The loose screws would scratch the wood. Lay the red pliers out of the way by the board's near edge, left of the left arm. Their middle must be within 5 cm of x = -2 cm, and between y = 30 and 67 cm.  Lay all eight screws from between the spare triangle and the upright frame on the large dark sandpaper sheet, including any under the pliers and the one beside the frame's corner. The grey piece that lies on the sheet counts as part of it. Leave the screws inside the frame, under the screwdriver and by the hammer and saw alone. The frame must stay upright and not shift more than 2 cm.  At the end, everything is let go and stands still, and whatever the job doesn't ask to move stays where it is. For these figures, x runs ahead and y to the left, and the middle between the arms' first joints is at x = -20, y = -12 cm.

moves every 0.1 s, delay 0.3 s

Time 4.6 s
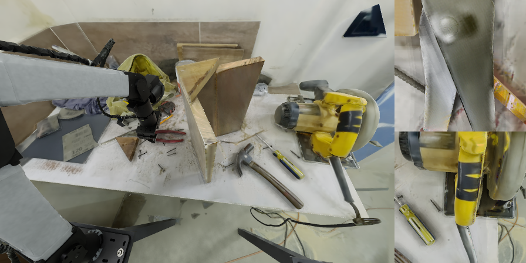C557 R595538283504589546599502488093 L448615317489599501505500600065

L502503498
hold
hold
L500501499499500500460
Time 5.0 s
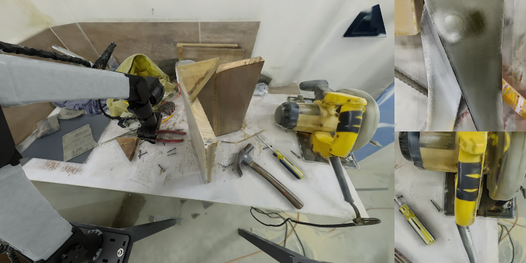C557 R595538283504589546599502488093 L448616317491600500506500600065

L500501499499500500460
L500501499499500500460
L500501499499499500460
L500501499499500500460
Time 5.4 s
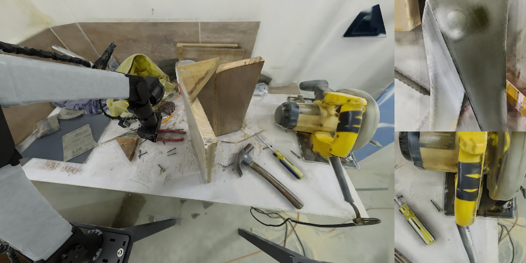C557 R595538283504589546599502488093 L448616317491600501507500600053

L500495499
L500490499
L500477499
L500465499
L500455502
L500448505
